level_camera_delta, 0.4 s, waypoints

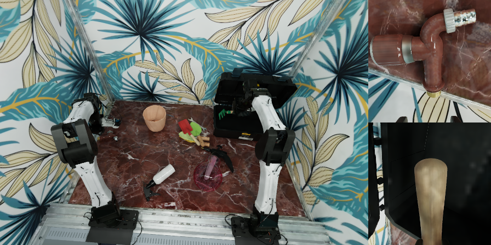R 312 663 636, -13 89 43, 9 45 -89, 16. L -446 726 525, -19 97 12, 23 16 -96, 38. Camera 817, 2 77 63, 100 -3 0

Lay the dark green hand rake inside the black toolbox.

R516551507486506508484 L500500500500500500501
